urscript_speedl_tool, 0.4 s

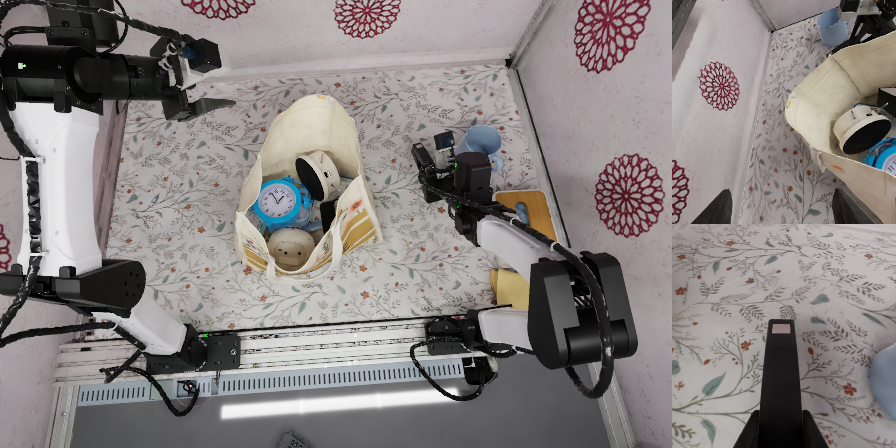R 213 753 400, -22 62 76, 96 0 28, 23. L -188 457 400, 69 58 44, 17 46 -87, 61. Camera 845, -1 94 33, 100 1 0

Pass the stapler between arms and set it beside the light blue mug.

speedl(in_tool([-0.098, 0.013, 0.050, -0.09, -0.04, 0.09]), a=5) # right
rq_move(255) # right
speedl(in_tool([0.000, 0.000, 0.000, 0.00, 0.00, 0.00]), a=5) # left
rq_move(86) # left
